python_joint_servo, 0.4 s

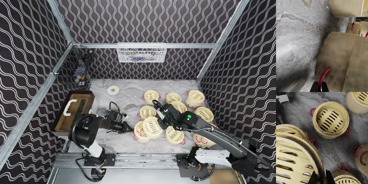R joints 52 68 62 -52 8 11, 204 -86 194, 42 33 -84, 62 -79 0, 14. L joints -8 94 26 -2 60 -22, 195 104 28, -6 -88 -48, -1 -48 88, 7. Camera -115 57 895, 62 0 -79, 0 -100 0
right.servo_j([0.915, 1.184, 1.087, -0.911, 0.140, 0.201])
right.gripper.move(0.014)
left.servo_j([-0.146, 1.646, 0.454, -0.038, 1.052, -0.380])
left.gripper.move(0.007)

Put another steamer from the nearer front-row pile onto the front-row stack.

right.servo_j([0.972, 1.333, 1.199, -0.798, 0.126, 0.169])
right.gripper.move(0.000)
left.gripper.move(0.005)
